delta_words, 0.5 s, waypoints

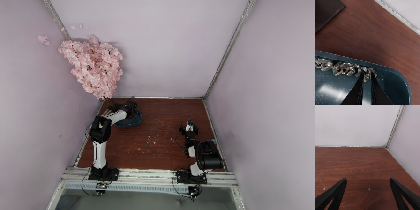R 245 820 456, 16 22 96, 99 -7 -15, 93. L -251 885 620, -5 83 56, 88 -23 42, 15. Camera 930, -1 77 63, 100 1 0

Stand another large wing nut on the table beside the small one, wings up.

L right 4 down 19 near 1 cw 1 close 1
